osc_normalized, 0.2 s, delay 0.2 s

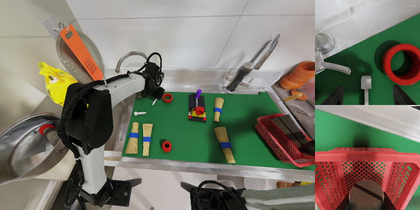R 201 -590 90, 9 5 -99, -29 96 2, 36. L 493 45 59, 43 -22 -88, -43 -90 2, 63. Camera 78 -2 556, 55 7 -83, 7 -100 -3

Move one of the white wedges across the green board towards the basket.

[-0.003, -0.012, -0.056, 0.002, 0.007, -0.006, 1.00, 0.009, -0.004, -0.040, 0.000, 0.000, 0.000, 0.10]
